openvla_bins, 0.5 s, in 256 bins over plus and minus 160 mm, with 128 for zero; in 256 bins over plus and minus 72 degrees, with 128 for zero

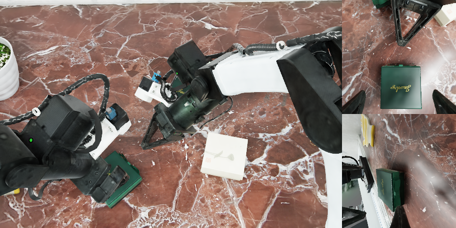R -49 62 761, -73 61 31, 46 9 88, 0. L -123 92 698, 38 15 91, 70 59 -39, 94. Camera 727, 0 -55 -83

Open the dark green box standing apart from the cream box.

128 128 128 127 128 128 0 129 128 128 128 128 128 255
